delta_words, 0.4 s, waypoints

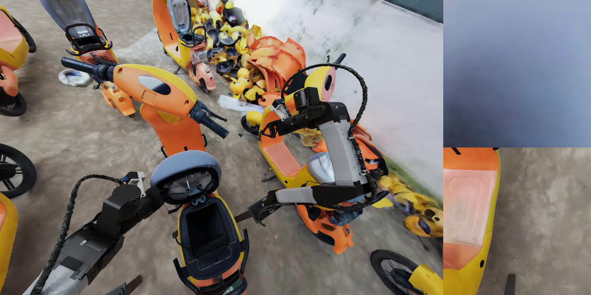R 336 424 428, -22 89 39, 88 1 47, 93. L -74 545 158, 46 57 68, 54 -79 30, 0. Camera 1355, 19 80 56, 97 -24 0

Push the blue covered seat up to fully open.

L left 22 up 21 away 35 tipaway 3 ccw 8
